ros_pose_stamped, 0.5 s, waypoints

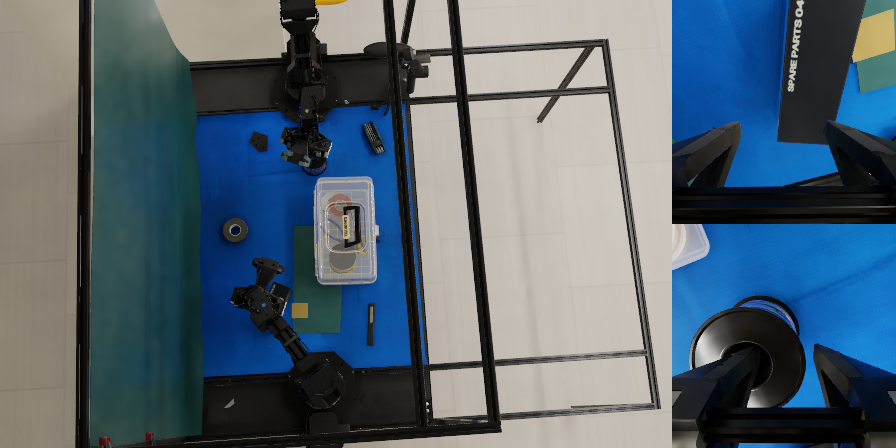R 13 -236 75, 10 26 -96, 94 -35 0, 39. L 162 232 134, 0 1 -100, -94 34 0, 61. Camera -38 548 2556, -1 -22 -98, -100 6 0
right_pose: {position: {x: 0.0125, y: -0.2355, z: 0.0755}, orientation: {x: -0.814, y: -0.564, z: -0.114, w: 0.080}}
right_gripper: {position: 0.0394}
left_pose: {position: {x: 0.1622, y: 0.2319, z: 0.1340}, orientation: {x: -0.573, y: 0.820, z: 0.003, w: 0.004}}
left_gripper: {position: 0.0614}

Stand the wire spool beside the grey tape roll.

right_pose: {position: {x: 0.0128, y: -0.2355, z: 0.0754}, orientation: {x: -0.814, y: -0.563, z: -0.114, w: 0.080}}
right_gripper: {position: 0.0388}
left_pose: {position: {x: 0.1329, y: 0.2304, z: 0.1409}, orientation: {x: -0.527, y: 0.850, z: 0.024, w: 0.006}}
